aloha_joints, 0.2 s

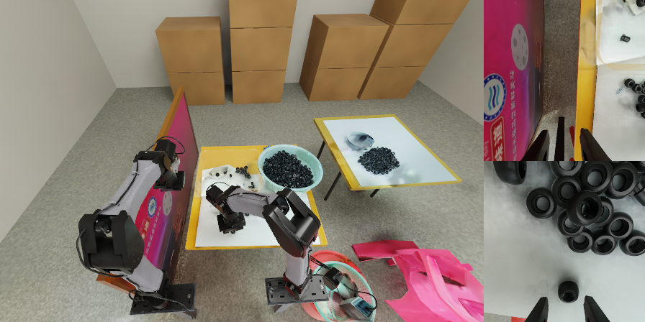R joints 44 102 65 -51 2 33, 222 -11 33, 3 0 -100, 19 -98 1, 34. L joints -5 92 83 -65 -1 -5, 348 205 169, 28 0 -96, 0 -100 0, 30. Camera -130 -35 831, 67 -4 -74, -6 -100 0
[-0.090, 1.601, 1.450, -1.129, -0.016, -0.090, 0.33, 0.776, 1.779, 1.135, -0.894, 0.033, 0.584, 0.36]

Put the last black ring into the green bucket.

[-0.089, 1.590, 1.443, -1.117, -0.015, -0.082, 0.34, 0.780, 1.741, 1.102, -0.874, 0.040, 0.612, 0.37]
